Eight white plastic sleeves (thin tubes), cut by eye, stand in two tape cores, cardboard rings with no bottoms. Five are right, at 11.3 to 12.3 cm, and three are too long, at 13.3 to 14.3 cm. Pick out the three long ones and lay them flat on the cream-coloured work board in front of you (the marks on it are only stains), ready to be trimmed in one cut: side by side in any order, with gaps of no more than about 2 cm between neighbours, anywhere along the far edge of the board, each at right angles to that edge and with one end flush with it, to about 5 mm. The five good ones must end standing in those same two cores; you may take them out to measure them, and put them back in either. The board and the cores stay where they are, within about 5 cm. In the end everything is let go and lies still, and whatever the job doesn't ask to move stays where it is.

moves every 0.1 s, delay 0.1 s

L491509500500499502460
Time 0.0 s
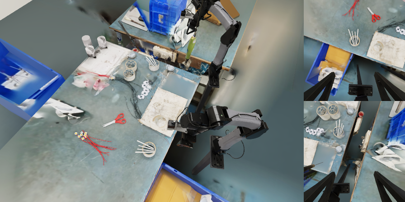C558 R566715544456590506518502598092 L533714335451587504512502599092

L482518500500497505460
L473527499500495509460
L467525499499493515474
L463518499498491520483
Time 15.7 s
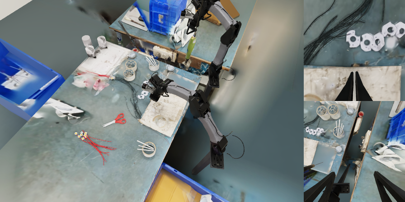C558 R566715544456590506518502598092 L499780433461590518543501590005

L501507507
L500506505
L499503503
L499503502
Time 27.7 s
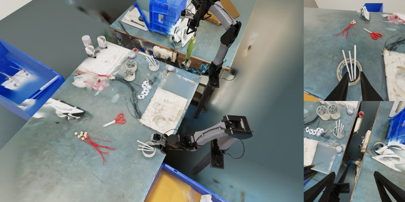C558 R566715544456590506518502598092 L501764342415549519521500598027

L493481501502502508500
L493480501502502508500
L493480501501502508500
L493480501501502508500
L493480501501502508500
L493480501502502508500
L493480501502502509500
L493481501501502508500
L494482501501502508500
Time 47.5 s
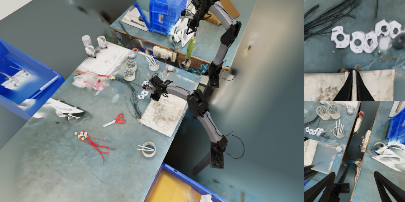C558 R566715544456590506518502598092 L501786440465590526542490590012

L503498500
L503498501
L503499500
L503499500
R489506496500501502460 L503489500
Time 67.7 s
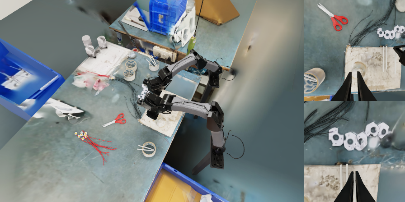C558 R505779446473594520541493591006 L497754389465590526542490590013

R497508506
R498506506
R499505506
R499505507
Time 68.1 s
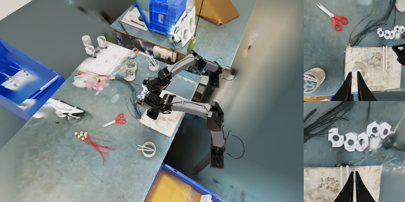C558 R505780446473594520542493591006 L497754389465590526542490590013

R499505507
R499505507
R499505507
R499505507
R499506507
R500505506
R500504504
R501503501
R501503501
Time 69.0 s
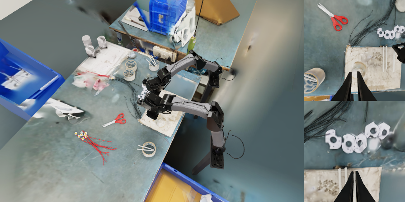C558 R504781447474594520543493590006 L497754389465590526542490590013

R501503501
R501502501
R501502501
R501502501
R501502501
R501502501
R501502501
R501503501
R501502501
R501502501
R501502501
R501502502
R501505500
R500507499
R500510498
R500512496
R500510495
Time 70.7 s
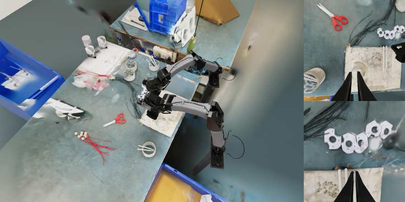C558 R504783447474595520544493590006 L497754389465590526542490590013

R500508495
R500504496
R500501497
R501500497
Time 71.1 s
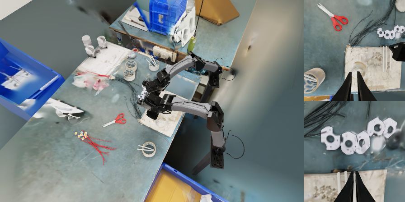C558 R504785447475595520544493589006 L497754389465590526542490590013

R501500497
R501500497
R501501498
R501501498
R501501498
R502501497
R502501497
R502501498
R501501498
R502501498
R502501498
R502501498
R502501498
R502501498
R502501498
R502501498
R502501497
R502501498
R502501499
R502501499
R502501499
R502501499
R502501499500499499514
R502501499500499499506
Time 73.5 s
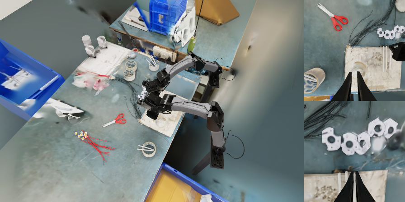C558 R504785446474595520544493589008 L497754389465590526542490590013

R502501499
R502501499
R502501499
hold
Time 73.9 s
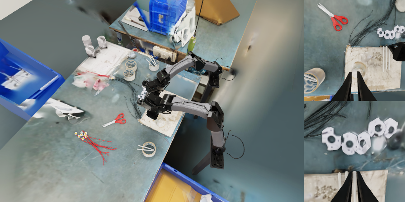C558 R504785446474595519544494589012 L497754389465590526542490590013

hold
R501490500
R501480500
R504466500
R511458503
R529452499502499496500
R543444493502499496500
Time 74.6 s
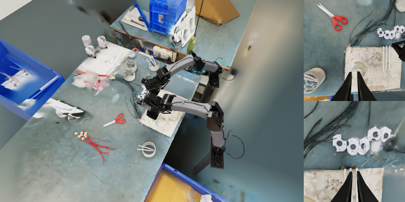C558 R502777445473594518544495590012 L497754389465590526542490590013

R545449488
R538453487
R531465493
R525479500502503500500
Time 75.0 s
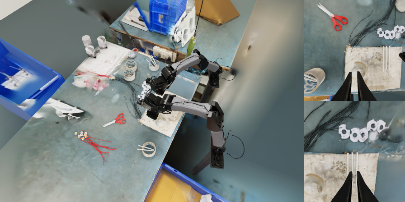C558 R511768439473595517541495591012 L497754389465590526542490590013

R521485504502503499500
R517483504502502500500
R515479504
R516477503
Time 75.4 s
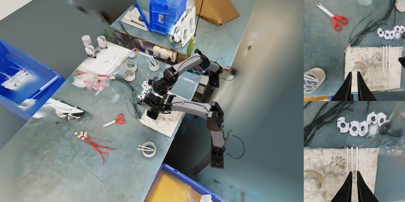C558 R515770437476595518542493590012 L497754389465590526542490590013

R516478503
R515478501501502503500
R511478503501502503500
R508478504500502504500
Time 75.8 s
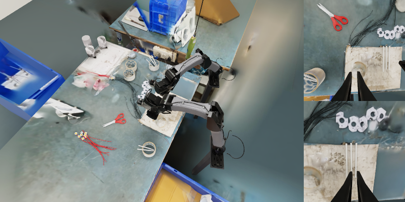C558 R518769436477595519542492590012 L497754389465590526542490590013

R506478506501501504500
R505478507501501504500
R503477505500501504500
R503477505500501504500
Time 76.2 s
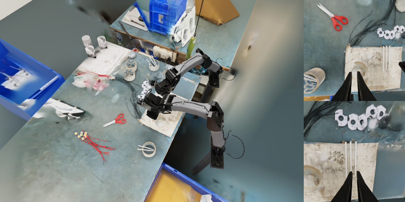C558 R520770436478596519542492590012 L497754389465590526542490590013

R503477505500501504500
R502477505500501504500
R503477505500501504500
R503479505500501504500
R503482505501501503500
R503485505501501503500
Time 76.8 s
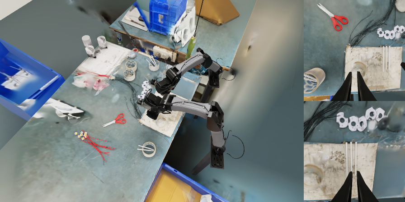C558 R519768436476595518542493590012 L497754389465590526542490590013

R503486505501501502500
R503486505
R503486505
R503486505
R503486505
R503486505
R503487505
R503490505
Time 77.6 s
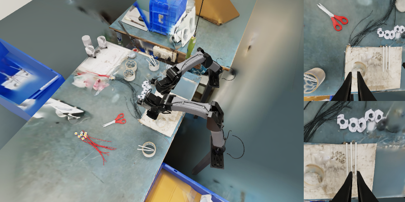C558 R519766436475595518543494590012 L497754389465590526542490590013

R503496504
R503501503
R503503503
R503502502
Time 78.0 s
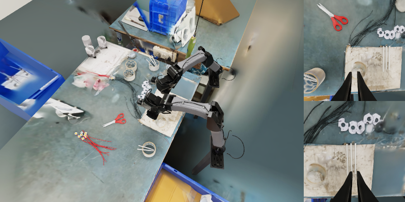C558 R519763437473595518543495590012 L497754389465590526542490590013

R503502502
R491506507502500500500
R479510511
R467516515501501501500
R458524518501500502500
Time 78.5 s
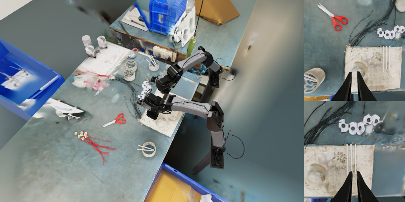C558 R517762437471594517544497590012 L497754389465590526542490590013

R456538521502500500500
R459549518
R461548511501498501500
R466544506500498503500
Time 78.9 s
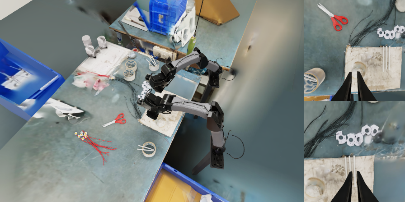C558 R508768444472594519546496588012 L497754389465590526542490590013

R469538504499498504500
R476533503500498503500
R482538503
R487542503
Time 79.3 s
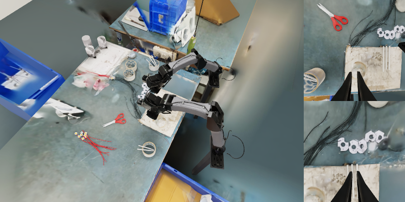C558 R501771445467593517546500589012 L497754389465590526542490590013

R489544504
R490543504
R490540505
R490538504
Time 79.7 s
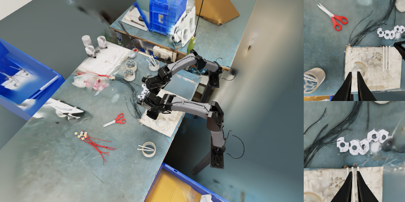C558 R501775444467593517546500589012 L497754389465590526542490590013

R492538505
R493538505501499499500
R493535505
R492528504
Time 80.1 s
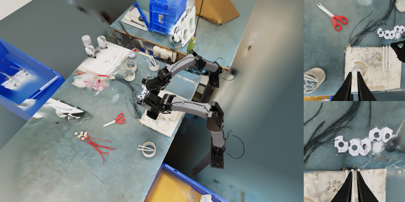C558 R501780445468593518546499589012 L497754389465590526542490590013

R489521503
R490521504
R492521504
R492521505
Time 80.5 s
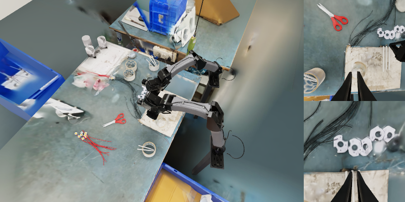C558 R501781444467593517546499589012 L497754389465590526542490590013

R493521505
R493522505
R493522505
R493521505
R493521505
R493521505
R493521505
R493521505
R494521504
R497519503
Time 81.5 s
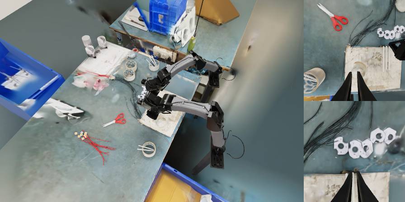C558 R499782445466593517546500589012 L497754389465590526542490590013

R500512501
R500505499
R500503499
R500502499
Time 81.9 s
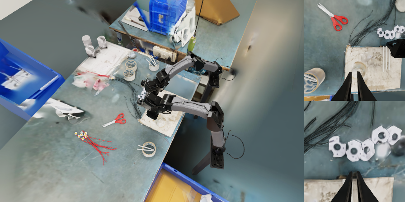C558 R499785446468593518545498589012 L497754389465590526542490590013

R500502499
R500502499
R500502499
R500502499
R501502499
R503502498
R506502496
R506502496
R504498496
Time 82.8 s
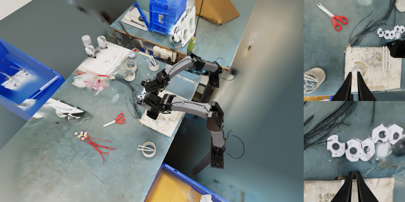C558 R499787446468593519545498589012 L497754389465590526542490590013

R503495497
R503494497
R503494496
R503494496
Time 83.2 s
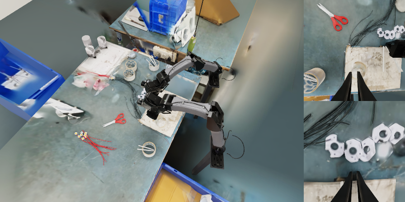C558 R499787446468593519545498589012 L497754389465590526542490590013

R503494496
R503494497
R503494497
R503494497
R503494497
R503494497
R503494497
R503494497
R503494497
R503494497
R503494497
R503494497
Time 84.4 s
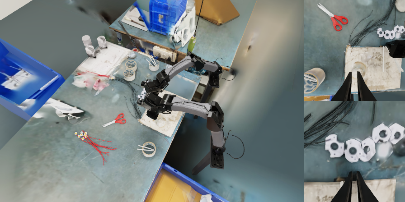C558 R499788446468593519545498589012 L497754389465590526542490590013

R503494497
R502494497
R502494497
R501494497
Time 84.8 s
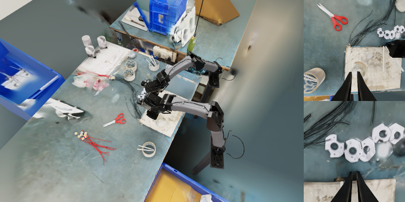C558 R499787446468593519545498589012 L497754389465590526542490590013

R501495497
R501495497
R501495498
R501495497
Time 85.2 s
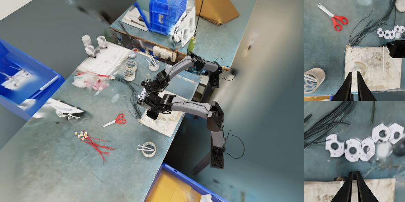C558 R499787446468593519545498589012 L497754389465590526542490590013

R501495497
R500494497
R500494497
R500494497
R500493497
R500493497
R500493497
R500493497
R500493497
R500493497
R500494498
R499495499
